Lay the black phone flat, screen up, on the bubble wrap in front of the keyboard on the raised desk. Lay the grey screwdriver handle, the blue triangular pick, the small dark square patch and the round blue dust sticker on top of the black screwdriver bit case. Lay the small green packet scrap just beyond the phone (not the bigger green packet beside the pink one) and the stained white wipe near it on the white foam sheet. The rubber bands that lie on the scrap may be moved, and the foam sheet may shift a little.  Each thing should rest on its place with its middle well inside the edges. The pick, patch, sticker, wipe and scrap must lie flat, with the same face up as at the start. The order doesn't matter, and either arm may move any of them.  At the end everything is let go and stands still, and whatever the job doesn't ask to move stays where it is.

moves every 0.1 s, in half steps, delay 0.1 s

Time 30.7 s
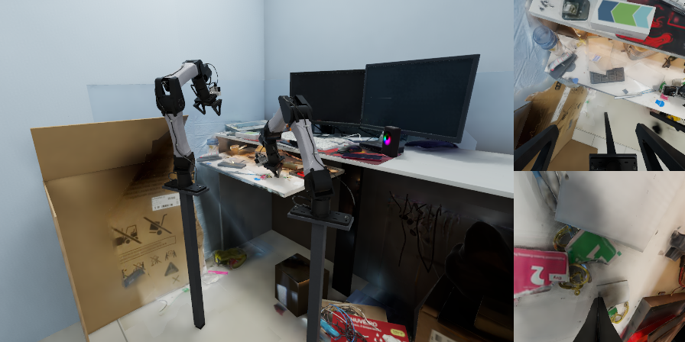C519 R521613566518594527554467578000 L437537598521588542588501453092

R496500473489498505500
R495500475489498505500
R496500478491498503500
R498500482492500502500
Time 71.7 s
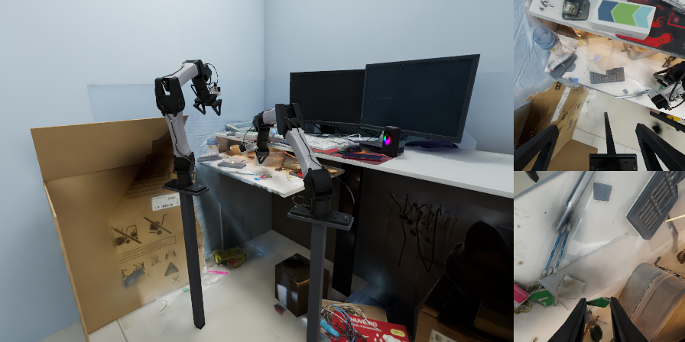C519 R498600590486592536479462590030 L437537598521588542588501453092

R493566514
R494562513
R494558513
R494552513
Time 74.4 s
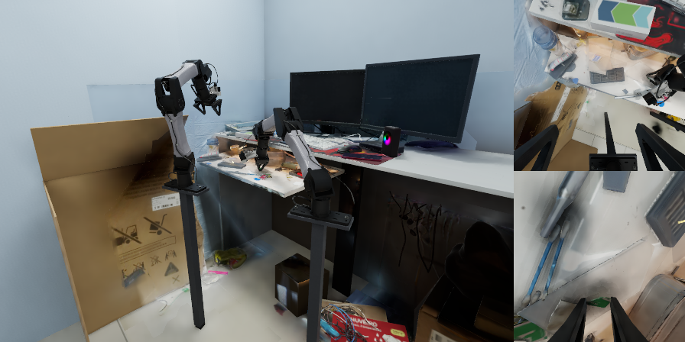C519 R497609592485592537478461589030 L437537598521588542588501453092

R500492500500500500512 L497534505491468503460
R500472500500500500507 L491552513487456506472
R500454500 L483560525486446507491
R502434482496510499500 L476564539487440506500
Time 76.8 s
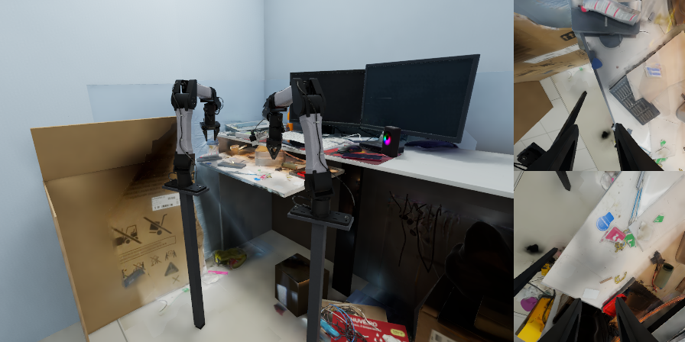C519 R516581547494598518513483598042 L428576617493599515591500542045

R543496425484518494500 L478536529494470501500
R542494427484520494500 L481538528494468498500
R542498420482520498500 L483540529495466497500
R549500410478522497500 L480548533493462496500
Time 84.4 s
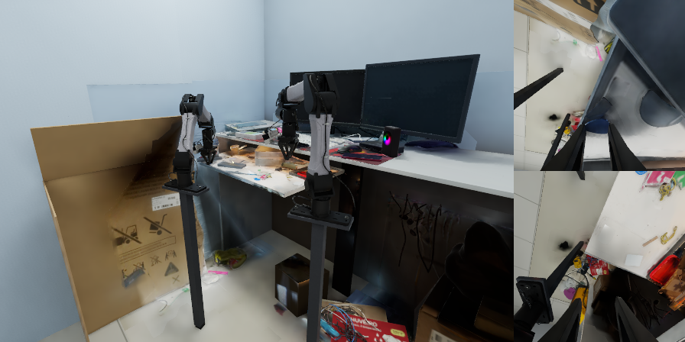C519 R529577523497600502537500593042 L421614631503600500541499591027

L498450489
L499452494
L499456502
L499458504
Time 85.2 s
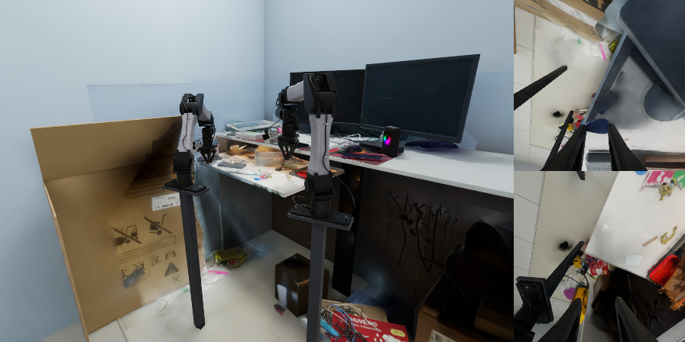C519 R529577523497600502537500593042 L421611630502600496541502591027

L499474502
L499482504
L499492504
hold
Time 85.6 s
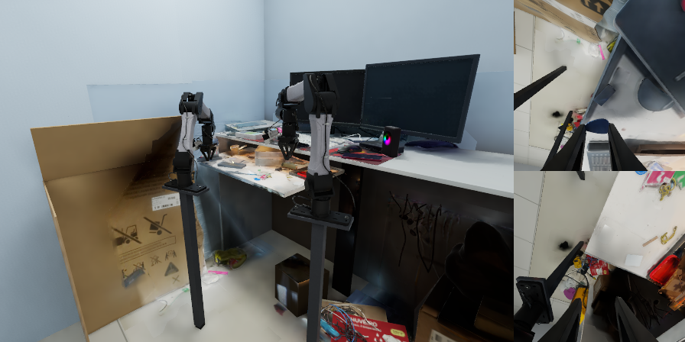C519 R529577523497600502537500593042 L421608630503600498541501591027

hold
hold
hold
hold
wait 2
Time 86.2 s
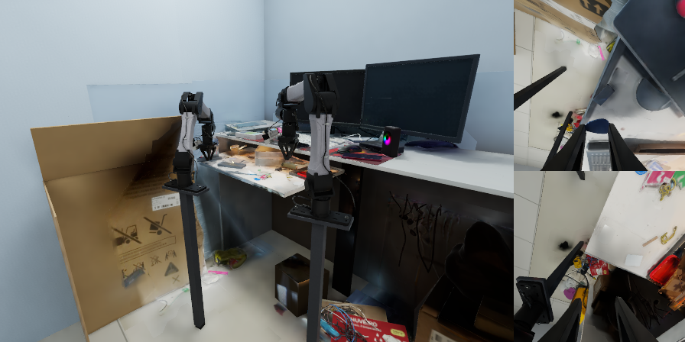C519 R529577523497600502537500593042 L421608630502600498541501591027

L512488496500510500500
L524474492500518500500
L548466482500524500500
L571458473500528500500
L563464475500524500500
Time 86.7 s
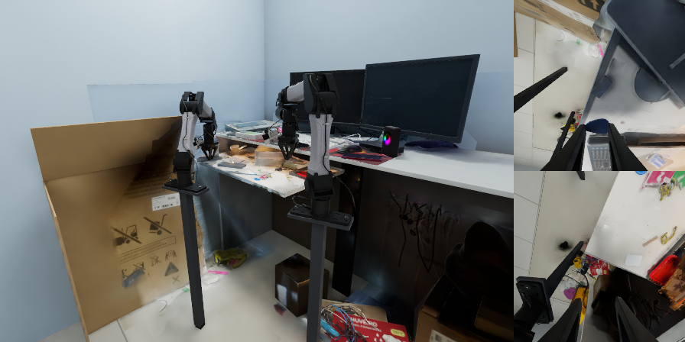C519 R529577523497600502537500593042 L427605629501600498548501588027

L563474470498522499500
L563486467497520501500
L560490468497518501500
L567498465497520501500
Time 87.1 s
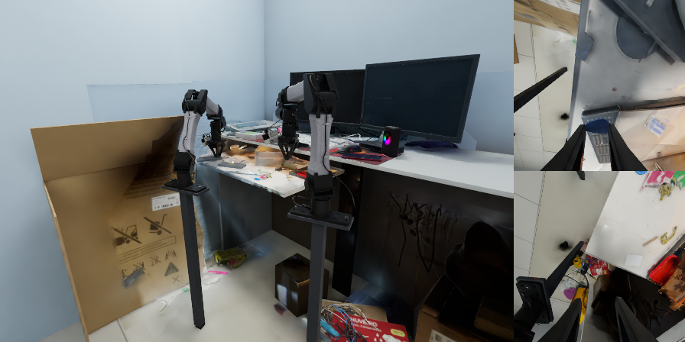C519 R529577523497600502537500593042 L436602626501600499556500583027

L563504463497518501500
L552510465496516499500
L537522470494514501500
L526528476497514501500
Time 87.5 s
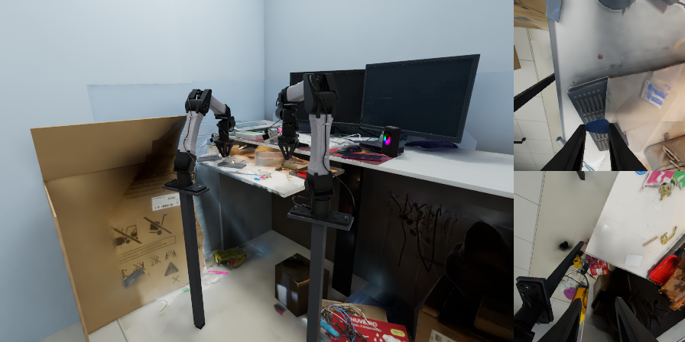C519 R529577523497600502537500593042 L448601622501600499566500575027

L518532481497512501500
L515532488498512499500
L512530496501510498500
L508532498501508498500
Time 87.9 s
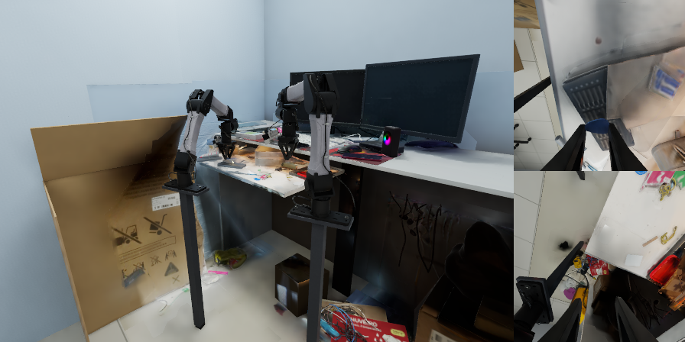C519 R529577523497600502537500593042 L450604620501600498568501574027

L503536495498508499500
L503536495498506499500
L503540495498506499500
L503536495497506501500
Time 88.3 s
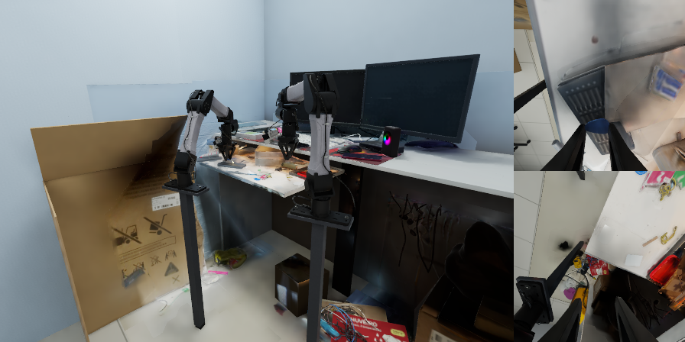C519 R529577523497600502537500593042 L450605620501600499568500573027

L503532495497506501500
L503528495497506501500
L503528495497506501500
L502528494494506501500
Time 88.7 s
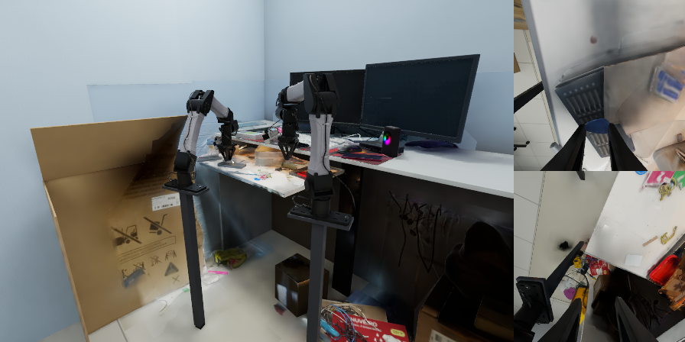C519 R529577523497600502537500593042 L451606620501600500568499573027

L502528494494506501500
L500526493494506501500
L500526493494504501500
L500522493
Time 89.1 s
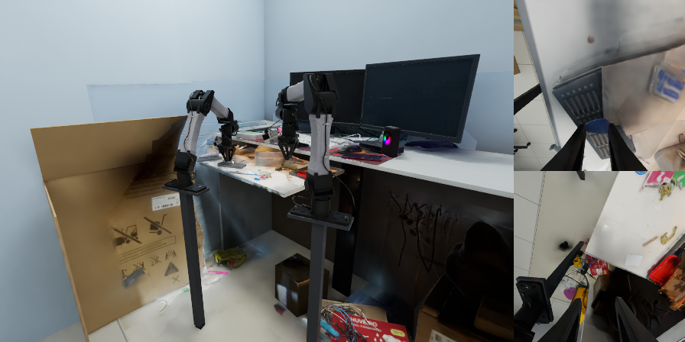C519 R529577523497600502537500593042 L451608620501600499570500572027

L501514496
L501504498
hold
hold
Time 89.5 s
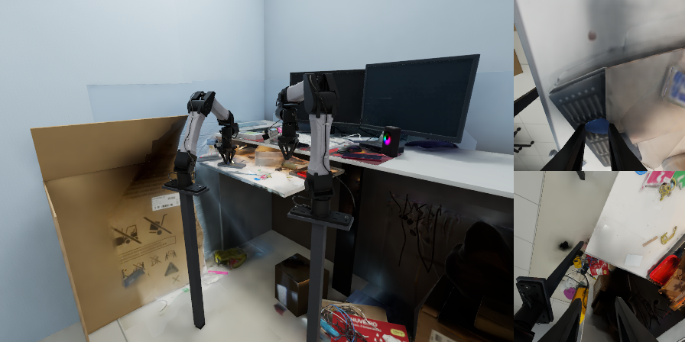C519 R529577523497600502537500593042 L451610619501600498570501571027

L503498499500500500514
L501498498500500500508
hold
hold
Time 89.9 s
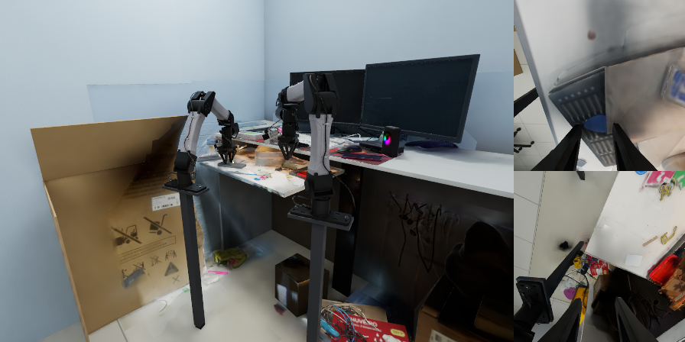C519 R529577523497600502537500593042 L451610619501600498570501571036

hold
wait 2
L500484500500510500500
L500468500500522500500
L509452482500532500500
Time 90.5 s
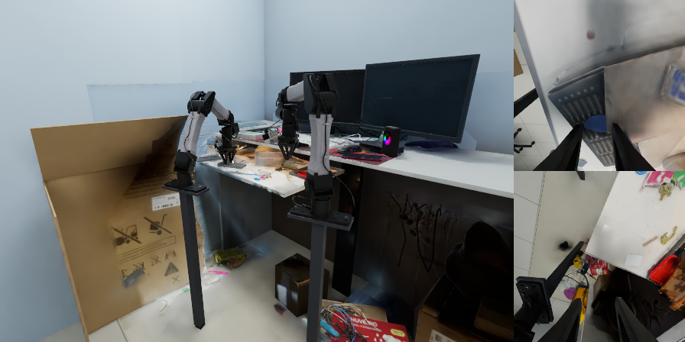C519 R529577523497600502537500593042 L451610619500600497573501569036

L520436467501536498500
L534436446501536498495
L540436430505532496495
L538446417504528498493
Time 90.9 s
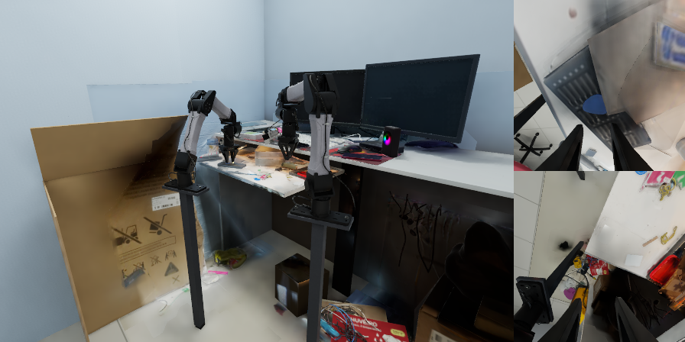C519 R529577523497600502537500593042 L455607614500600496582502556032

L535466415501526498495
L534480424501524498500
L531488432502520497500
L526486455506514494500
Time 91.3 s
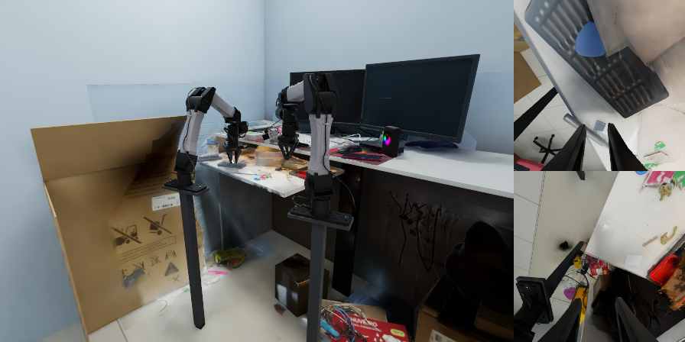C519 R529577523497600502537500593042 L462605598497600493591506542027

L525488473510514492500
L523492487511512491500
L521496490508512491500
L519496493508512491500
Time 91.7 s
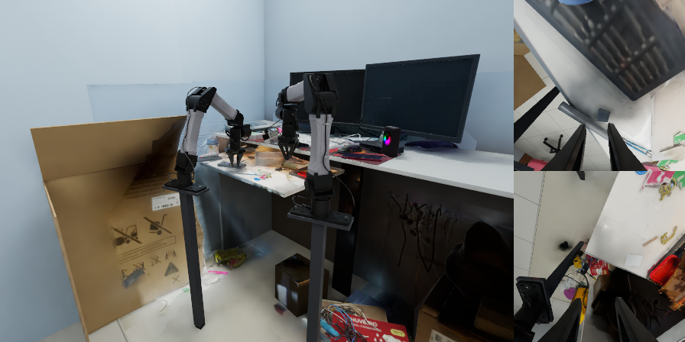C519 R529577523497600502537500593042 L464608592496600493593506536027

L518492498508512491500
L514488500508508491500
L512488503508512491500
L510492507508514491500
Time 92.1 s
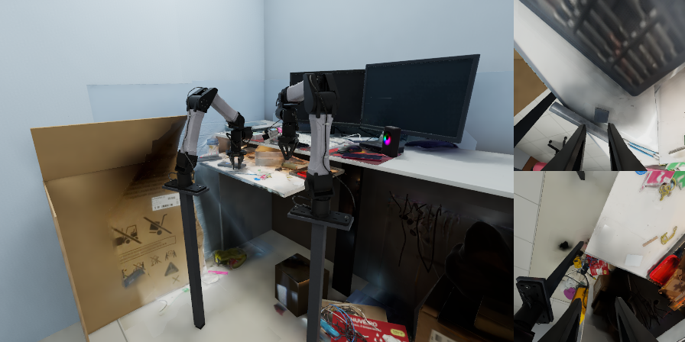C519 R529577523497600502537500593042 L465610590497600494595505530027

L509494508507518493500
L511496509507520493500
L511492509507516493500
L507492507506510494500
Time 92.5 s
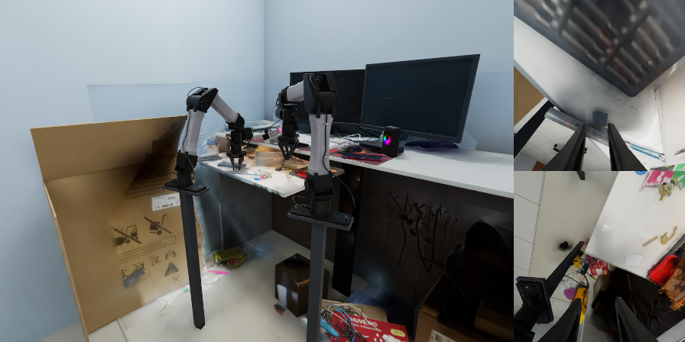C519 R529577523497600502537500593042 L466611591497600495597504524027

L506488506504506493500
L506488506503504495500
L504488505503502495500
L504488505503500495500
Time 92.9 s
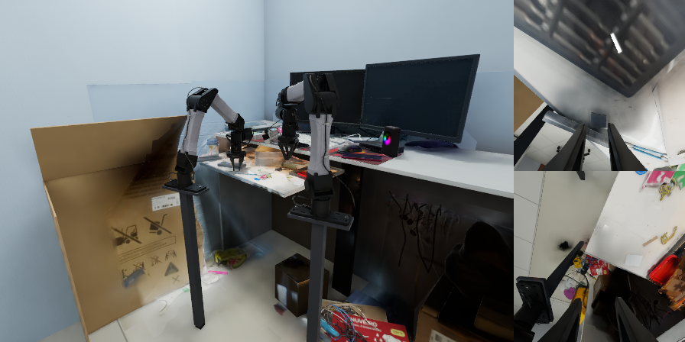C519 R529577523497600502537500593042 L466612591498600496598503520027

L504488505503500495500
L505488503503500495500
L505488503
L503490502
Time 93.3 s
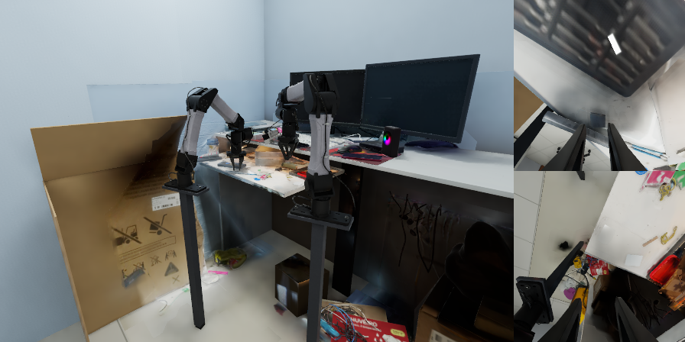C519 R529577523497600502537500593042 L466611591499600497598502520027

L502494501
hold
hold
hold
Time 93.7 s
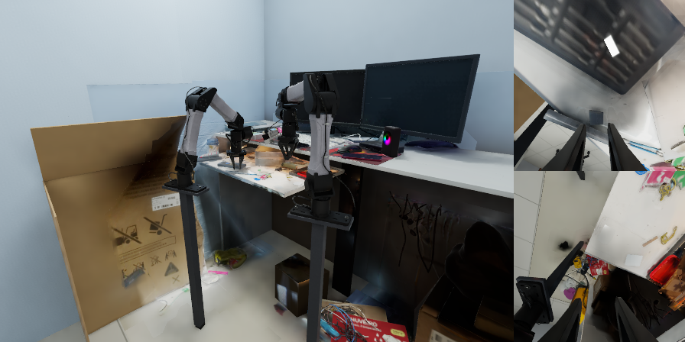C519 R529577523497600502537500593042 L466610592500600498598501520027

L498506503
L496510507
L496514507
L497518505
L495520504
L495524504
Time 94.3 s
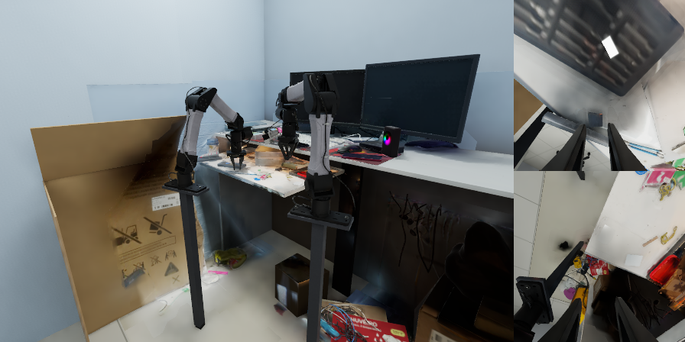C519 R529577523497600502537500593042 L467611592500600498598500519027

L495526504
L495528504
L493526503
L493524500497496505500
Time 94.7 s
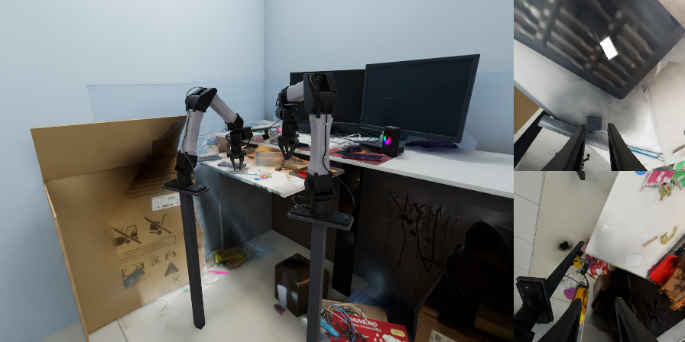C519 R529577523497600502537500593042 L467612592501600500598499519027

L493522500497496505500
L493522500495496504500
L493522500495496504500
L493522500495498504500
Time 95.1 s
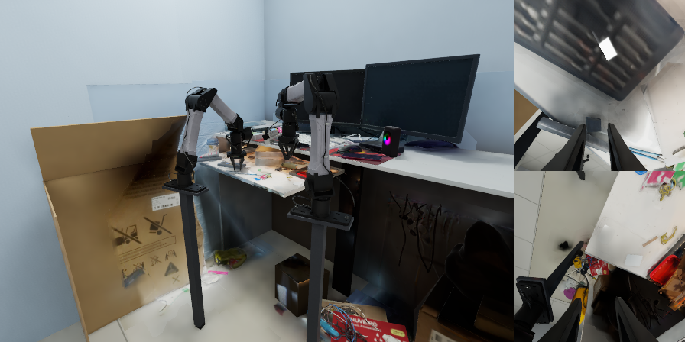C519 R529577523497600502537500593042 L467612592502600500598498519027

L491522499495498504500
L492518497495498504500
L497508498
L497506498
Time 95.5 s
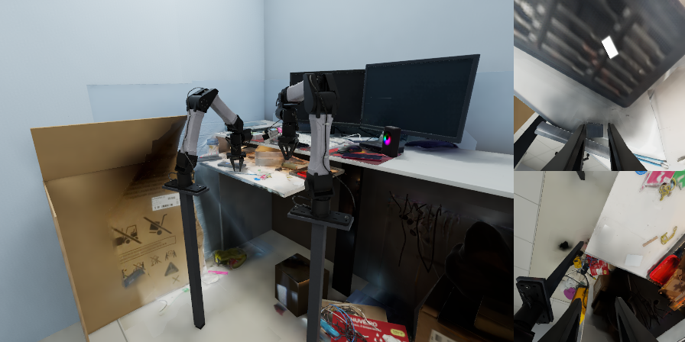C519 R529577523497600502537500593042 L466614592501600499598499520027

L498506499
L500506500
L500506500
L500506500
L500506500
L500506500
L500506500
L500506500
L500506500
L500506500
L500506500498500503495
L500506500498500503495
L498506499498500503490
L496506499498500503490
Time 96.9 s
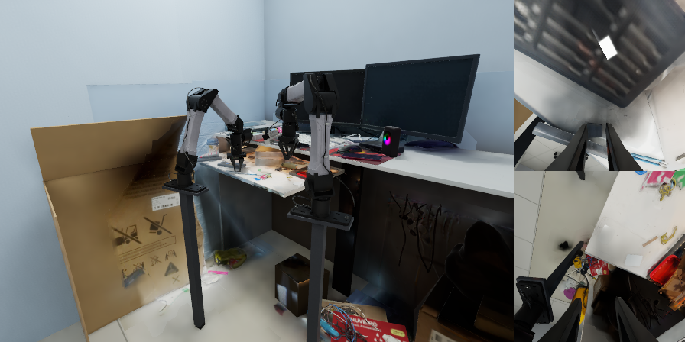C519 R529577523497600502537500593042 L467614593502600498598498520021

L494506498498500503490
L492506497498500506492
L492506497498498506495
L492506497498498506495
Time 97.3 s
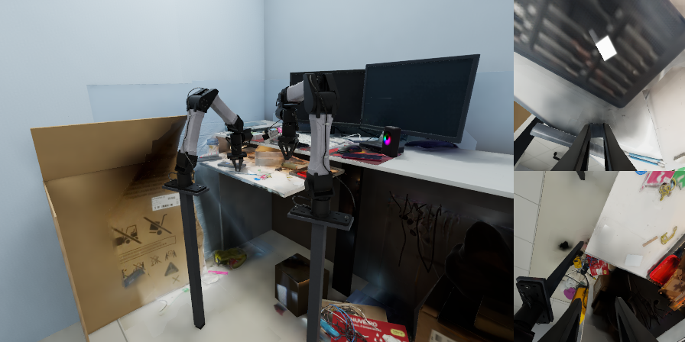C519 R529577523497600502537500593042 L467614593502600498598498520016

L492494497498500506505
L492482497
L492464497
L494446498
L496450502
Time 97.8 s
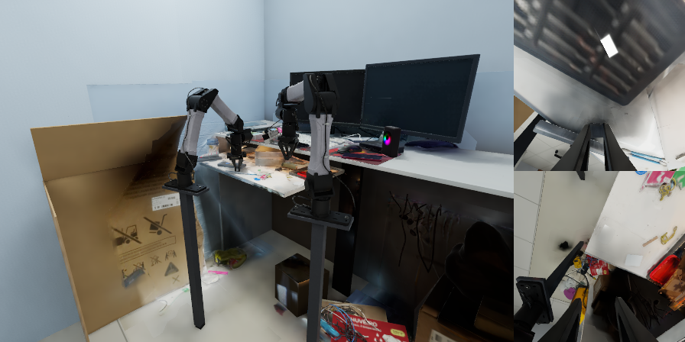C519 R529577523497600502537500593042 L467613592501600497598500520016

L496458502
L496468499
L496468502
L499468504
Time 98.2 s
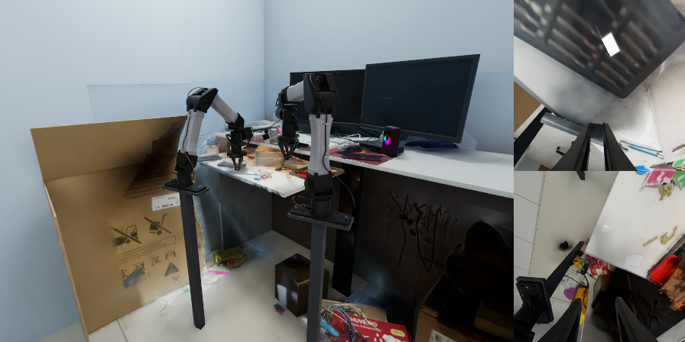C519 R529577523497600502537500593042 L467611592500600495598501520016

L500468507
L500470507506500499500
L501476506506500499500
L499480504
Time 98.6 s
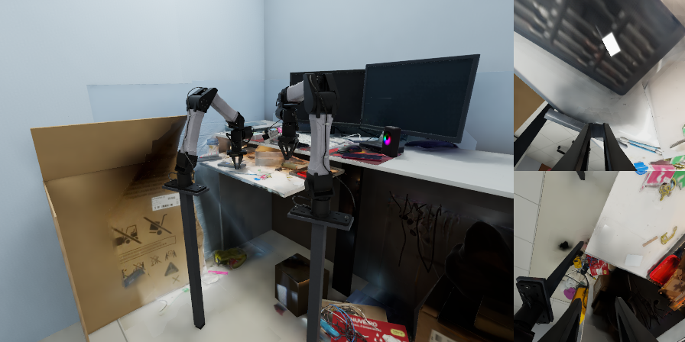C519 R529577523497600502537500593042 L466609592499600496598502520016

L501488503
hold
hold
hold
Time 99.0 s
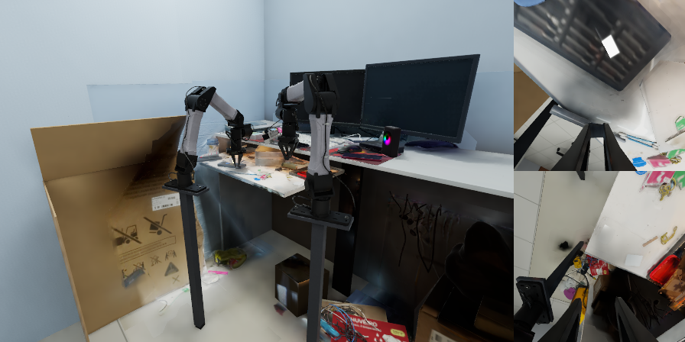C519 R529577523497600502537500593042 L466607592499600497598501520016

hold
L498490511501484498500
L494478523501470498500
L483470547502458497500
L474470564502452497500
L465482573498450499500
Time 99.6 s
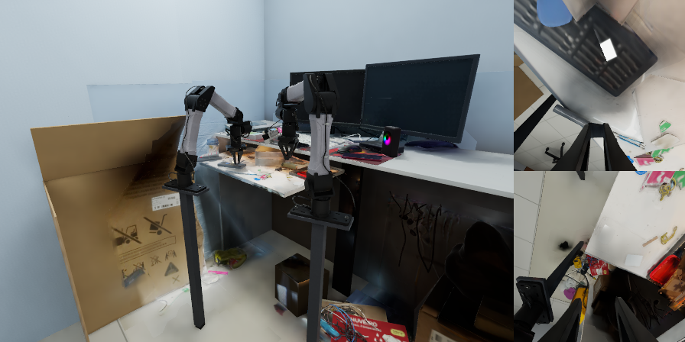C519 R529577523497600502537500593042 L465602599502600501594498535016

L463496574494452501500
L472518549491464503500
L472538539488466504500
L475544534488468504500
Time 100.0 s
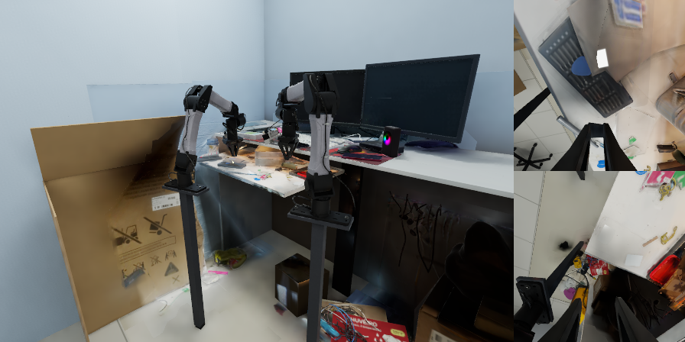C519 R529577523497600502537500593042 L461597610505600505585494553016

L480540537491470503500
L483546532492468502500
L487552523492468502500
L489556517492470502500
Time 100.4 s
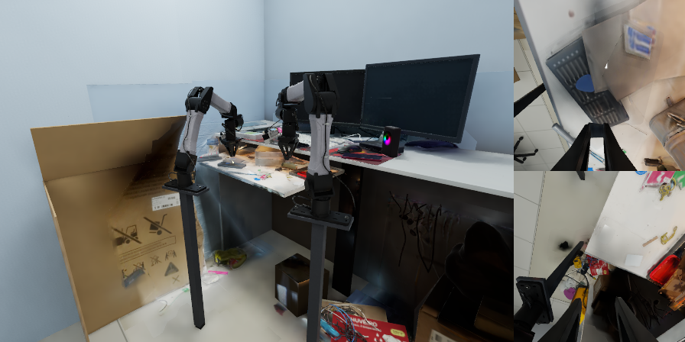C519 R529577523497600502537500593042 L458599616504600504576495565016

L493552517494474501500
L499550516496482499500
L502550516497490501500
L501554513497494501500
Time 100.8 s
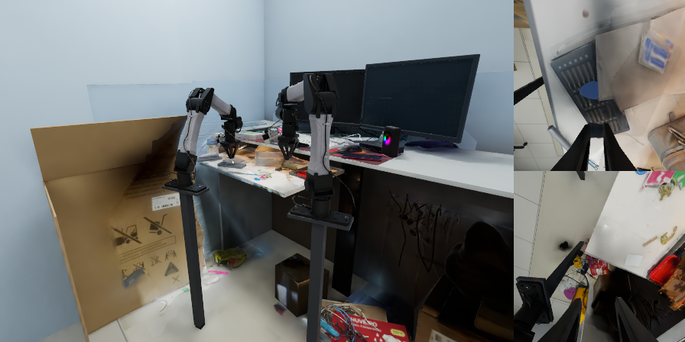C519 R529577523497600502537500593042 L457602617503600502569496573016

L501556510
L500558507
L498556503494496501500
L496556499493498503500
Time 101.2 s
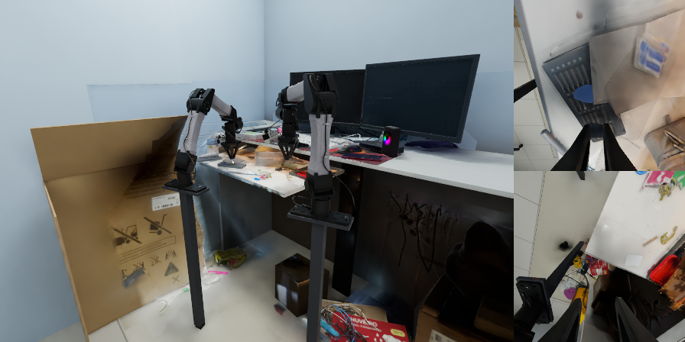C519 R529577523497600502537500593042 L458603618504600504568494573016

L493554496493498503500
L493552496492498504500
L493552496491498503500
L493548496493498503500
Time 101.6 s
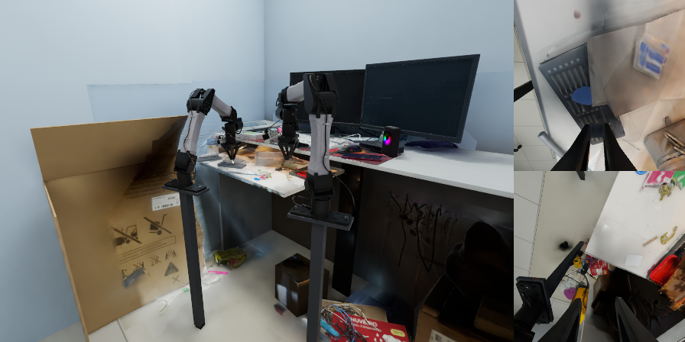C519 R529577523497600502537500593042 L458604618504600504568494573016

L493542496493498503500
L495524497
L501506503
hold
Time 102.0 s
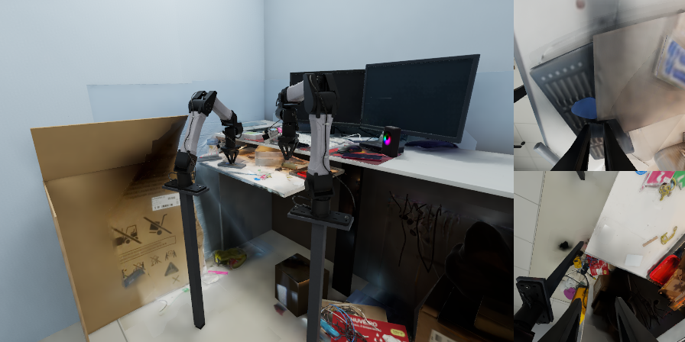C519 R529577523497600502537500593042 L457610618502600501567498574016

hold
hold
hold
hold
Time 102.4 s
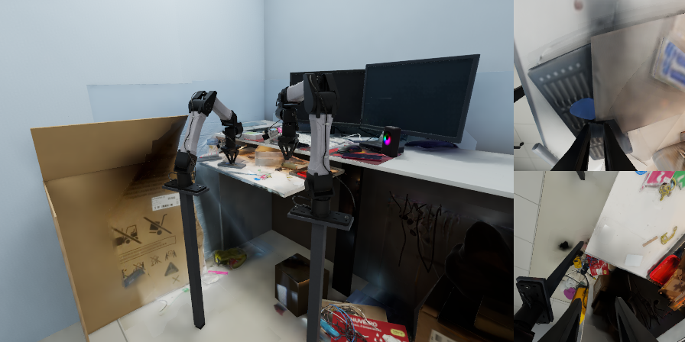C519 R529577523497600502537500593042 L457610618503600501567497574016

hold
L501500498500500500514
L500500500500500500508
hold
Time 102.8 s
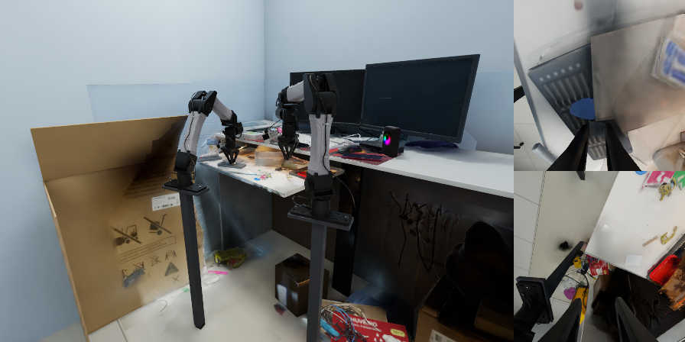C519 R529577523497600502537500593042 L457610618503600501567497574027

hold
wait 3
L501486498498506499500
L499470497497514501500
L507458486497520501500
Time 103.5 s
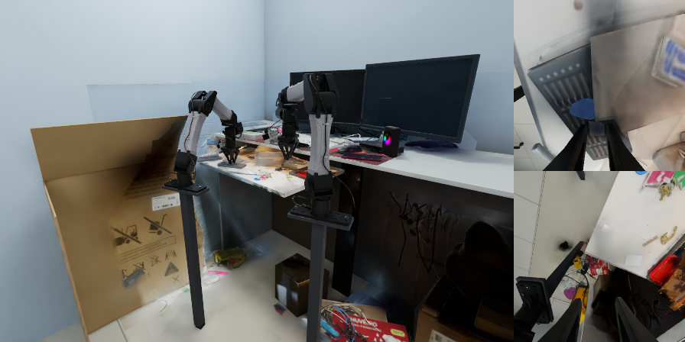C519 R529577523497600502537500593042 L457610618503600501567497574025

L516444477497524501500
L531444453500526500495
L545438436501526498495
L546438435504524498490
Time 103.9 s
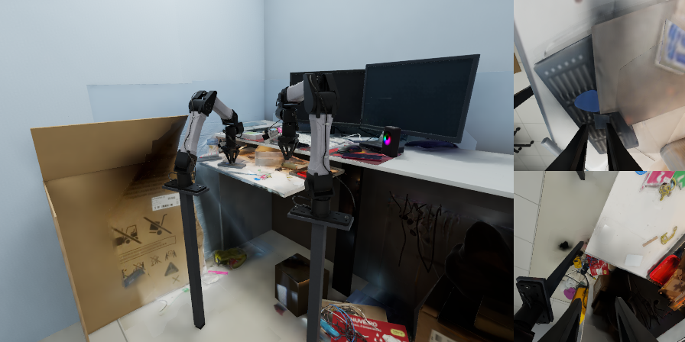C519 R529577523497600502537500593042 L458608615501600498572500569021

L543444425501522498490
L539456420501518498492
L541464414498516499494
L529464435500510500495
